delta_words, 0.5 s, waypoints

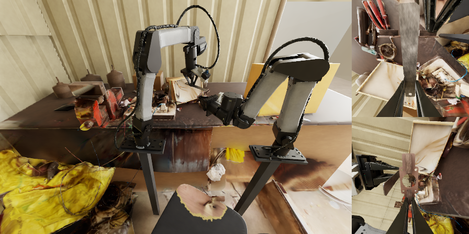R 130 322 623, -50 -3 87, 16 98 13, 8. L 90 274 714, 13 98 13, -75 18 -63, 21. Camera 491, 0 58 82, 100 0 0

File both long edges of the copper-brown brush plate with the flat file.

R down 1 tipaway 0 close 8 L left 2 up 2 tipaway 2 ccw 1 close 21
